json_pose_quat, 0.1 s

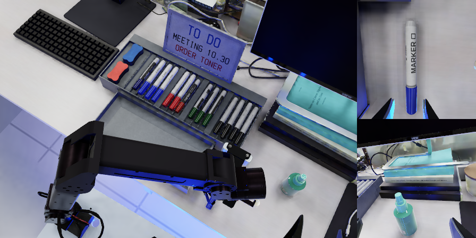R 241 -256 164, 98 19 -8, 18 -97 -17, 88. L 241 -28 74, 25 -1 -97, -3 -100 0, 28. Camera 25 -26 867, 38 21 -90, 48 -88 0
{"right": {"position": [0.241, -0.256, 0.164], "rotation": [0.125, -0.733, -0.008, -0.668], "gripper": 0.088}, "left": {"position": [0.241, -0.028, 0.074], "rotation": [0.003, 0.992, -0.016, 0.125], "gripper": 0.028}}

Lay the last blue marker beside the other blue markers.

{"right": {"position": [0.241, -0.256, 0.165], "rotation": [0.125, -0.733, -0.008, -0.669]}, "left": {"position": [0.242, -0.028, 0.072], "rotation": [0.003, 0.992, -0.016, 0.126], "gripper": 0.029}}
